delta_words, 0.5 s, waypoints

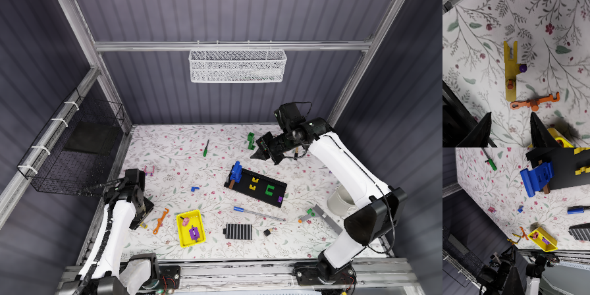R 114 602 451, -64 75 16, 51 57 -64, 0. L -299 761 293, -23 96 13, 53 1 85, 44. Camera 872, 0 78 63, 100 0 0

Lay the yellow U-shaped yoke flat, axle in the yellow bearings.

R right 0 tipaway 0 L left 7 down 28 away 10 tipaway 1 open 1
